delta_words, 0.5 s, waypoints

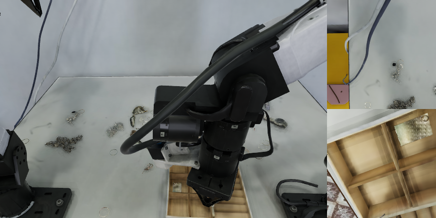R 71 369 239, -6 100 1, 41 1 91, 17. L -330 118 543, 3 88 47, 100 -1 -5, 92. Camera 426, -1 59 81, 100 2 0

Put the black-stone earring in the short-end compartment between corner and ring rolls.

R left 6 down 16 ccw 1 tipright 1 close 3 L right 0 tipaway 0 open 1
